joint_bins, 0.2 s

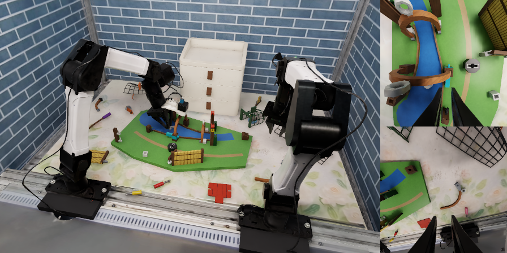R joints 2 76 65 -70 1 18, 245 -299 162, 14 0 -99, -28 -96 -4, 26. L joints -27 110 80 -54 19 74, 313 91 80, -6 -33 -94, -98 19 0, 18. Camera -467 -153 704, 77 15 -62, 20 -98 0

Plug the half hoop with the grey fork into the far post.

143 123 109 134 138 191 73 146 110 126 118 122 96 49
